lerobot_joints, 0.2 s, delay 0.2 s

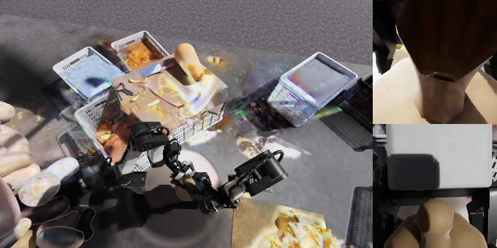R joints 118 101 16 37 57 46, 4 -16 373, 58 71 -40, 76 -65 -4, 82. L joints -61 123 21 61 61 33, 7 -11 344, -60 -73 -32, -79 61 8, 91. Camera -193 -1 1268, 50 2 -87, 3 -100 0
{"right_j1.pos": 118.1, "right_j2.pos": 101.0, "right_j3.pos": 15.6, "right_j4.pos": 36.5, "right_j5.pos": 57.5, "right_j6.pos": 46.4, "right_grip.pos": 87, "left_j1.pos": -61.4, "left_j2.pos": 123.2, "left_j3.pos": 20.6, "left_j4.pos": 61.0, "left_j5.pos": 61.4, "left_j6.pos": 32.7, "left_grip.pos": 97}

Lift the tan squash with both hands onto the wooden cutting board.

{"right_j1.pos": 119.2, "right_j2.pos": 94.3, "right_j3.pos": 14.6, "right_j4.pos": 34.4, "right_j5.pos": 64.3, "right_j6.pos": 41.9, "right_grip.pos": 46, "left_j1.pos": -59.8, "left_j2.pos": 117.6, "left_j3.pos": 19.8, "left_j4.pos": 62.9, "left_j5.pos": 63.8, "left_j6.pos": 30.7, "left_grip.pos": 55}
